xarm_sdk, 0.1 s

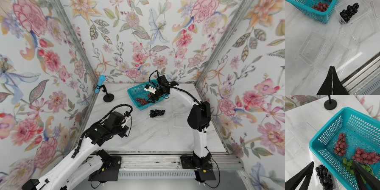R 443 -2 159, 16 63 -76, 94 -34 -9, 88. L 190 177 154, 45 -30 -84, -56 -83 0, 0. Camera -58 59 797, 64 0 -77, 0 -100 0
right.set_servo_cartesian([442.8, -1.7, 159.2, -173.5, -39.8, 65.8])
right.set_gripper_position(789)
left.set_servo_cartesian([190.3, 177.0, 153.8, 180.0, -32.7, -34.1])
left.set_gripper_position(0)

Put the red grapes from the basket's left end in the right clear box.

right.set_servo_cartesian([466.5, 5.0, 147.0, -177.7, -34.2, 58.9])
right.set_gripper_position(811)
left.set_servo_cartesian([190.2, 177.1, 153.8, 180.0, -32.7, -34.1])
